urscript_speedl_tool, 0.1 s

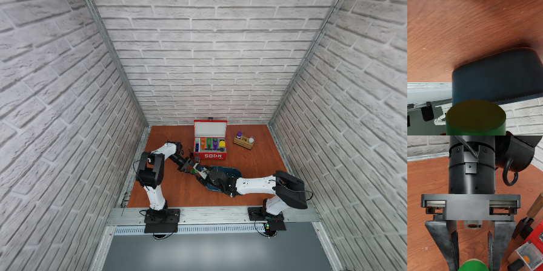R -39 743 333, -74 35 58, 55 -17 82, 51. L -65 812 361, 70 63 -34, 55 -18 82, 36. Camera 906, 0 77 63, 100 0 0

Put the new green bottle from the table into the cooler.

speedl(in_tool([-0.002, 0.002, -0.002, 0.00, 0.00, 0.00]), a=5) # right
rq_move(113) # right
speedl(in_tool([0.000, 0.000, 0.000, 0.00, 0.00, 0.00]), a=5) # left
rq_move(255) # left
